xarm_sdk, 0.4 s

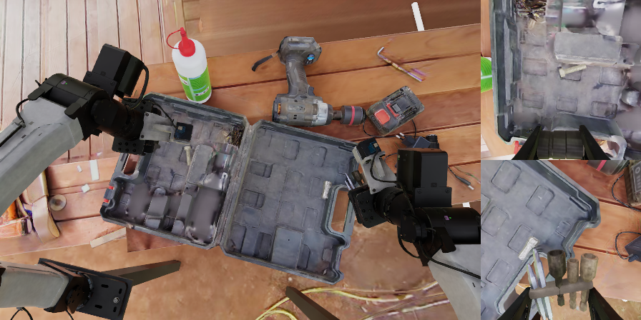R 318 -224 101, 33 15 -93, 53 -84 5, 57. L 337 215 108, 15 -24 -96, -99 -5 -15, 38. Camera 157 -1 769, 25 5 -97, 22 -98 0
right.set_servo_cartesian([318.3, -223.6, 101.0, 176.8, -20.9, 33.4])
right.set_gripper_position(509)
left.set_servo_cartesian([337.1, 215.4, 108.5, -171.4, -14.0, -89.4])
left.set_gripper_position(339)

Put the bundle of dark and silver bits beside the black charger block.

right.set_servo_cartesian([334.8, -271.2, 113.3, 175.7, -24.6, 21.7])
right.set_gripper_position(372)
left.set_servo_cartesian([305.1, 146.3, 134.4, -170.0, -28.9, -92.3])
left.set_gripper_position(201)
